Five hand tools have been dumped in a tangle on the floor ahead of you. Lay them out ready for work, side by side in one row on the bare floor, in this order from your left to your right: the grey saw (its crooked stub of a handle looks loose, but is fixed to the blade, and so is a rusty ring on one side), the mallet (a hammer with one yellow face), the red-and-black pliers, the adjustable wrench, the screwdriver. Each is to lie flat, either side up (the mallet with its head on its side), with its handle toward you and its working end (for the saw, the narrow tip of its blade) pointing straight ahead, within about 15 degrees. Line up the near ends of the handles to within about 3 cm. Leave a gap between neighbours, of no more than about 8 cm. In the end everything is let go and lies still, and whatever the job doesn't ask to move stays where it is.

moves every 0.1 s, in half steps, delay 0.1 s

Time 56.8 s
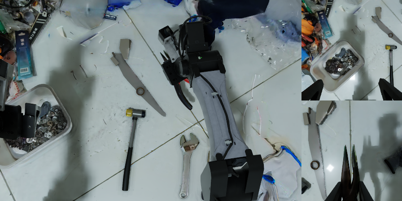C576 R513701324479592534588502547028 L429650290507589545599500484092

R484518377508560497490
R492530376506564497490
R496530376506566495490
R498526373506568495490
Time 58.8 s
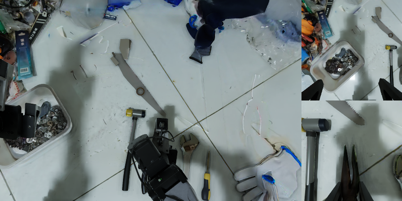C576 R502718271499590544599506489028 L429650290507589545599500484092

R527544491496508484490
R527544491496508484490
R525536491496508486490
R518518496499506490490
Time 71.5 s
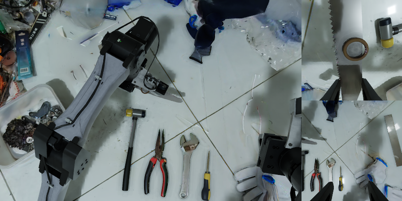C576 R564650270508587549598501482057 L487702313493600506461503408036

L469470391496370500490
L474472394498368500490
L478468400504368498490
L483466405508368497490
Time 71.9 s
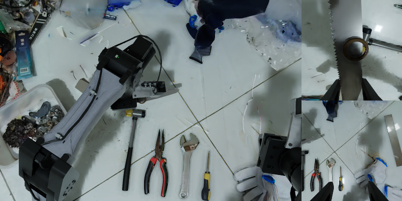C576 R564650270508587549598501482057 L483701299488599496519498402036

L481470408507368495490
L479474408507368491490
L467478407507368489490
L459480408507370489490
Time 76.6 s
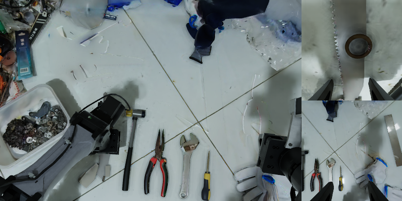C576 R564650270508587549598501482057 L465724273500600490600500497059

L507476511506502497500
L510452517508500497500
L510424517507500495500
L510406513506500497500
L490386503504502500500
L473370495502504504500
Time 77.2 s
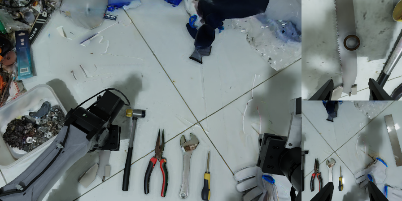C576 R564650270508587549598501482057 L467713276503600495600497497059

L442364503513506505500
L415366512525508505500
L395374518531512509500
L392376526535516510500
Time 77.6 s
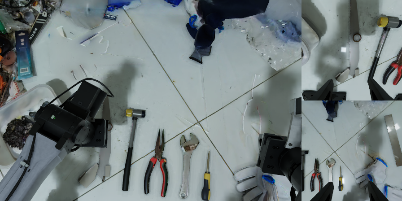C576 R564650270508587549598501482057 L460691279505600505600495498059

L397378536539520510500
L400378540541522507500
L404378539543524507500
L408376543543524507500
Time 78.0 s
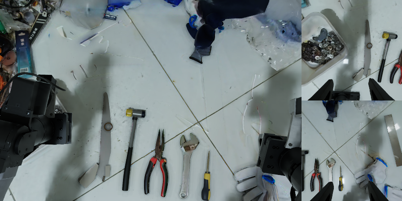C576 R564650270508587549598501482057 L443670284505597525600496496059

L430394538537524504500
L450412534532526502500
L481448524520524500500
L498474520512520501500
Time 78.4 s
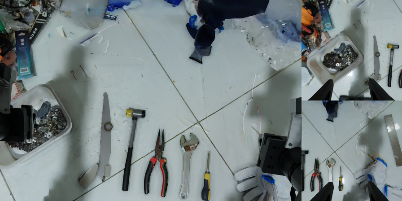C576 R564650270508587549598501482057 L429653288503591541600500492059

L508488521508516499500
L506490521508512499500
L505488524508510499500
L505488524510508499500
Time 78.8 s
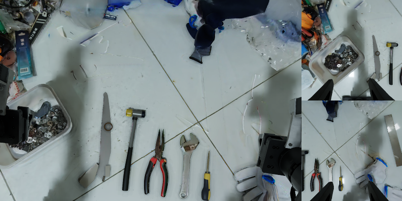C576 R564650270508587549598501482057 L429652287506591542599500487059

L503490524508506499500
L501496522506504499500
L498496520506502501500
L498494516506500501500
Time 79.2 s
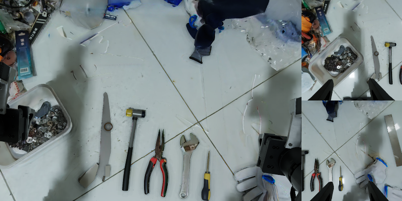C576 R564650270508587549598501482057 L430651288507590542599500484059

L499494510
L499496506
L500498504
hold
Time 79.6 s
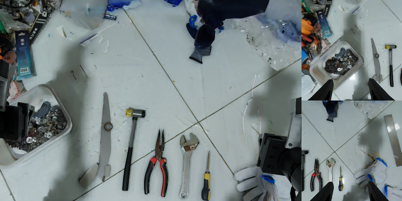C576 R564650270508587549598501482057 L430650290507589545599500483059

hold
hold
hold
hold
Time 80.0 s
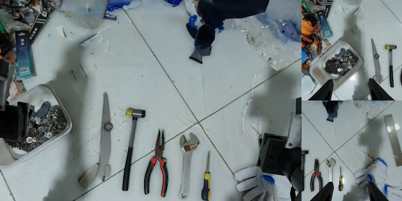C576 R564650270508587549598501482057 L430650290507589545599500483059

hold
hold
hold
hold
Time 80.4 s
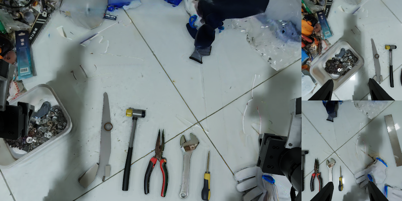C576 R564650270508587549598501482057 L430650290507589545599500483059

hold
hold
hold
hold
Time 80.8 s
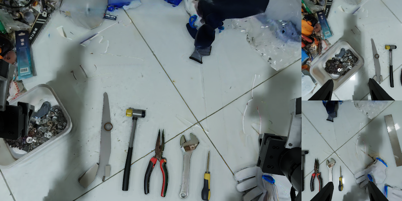C576 R564650270508587549598501482057 L430650290507589545599500483059

done
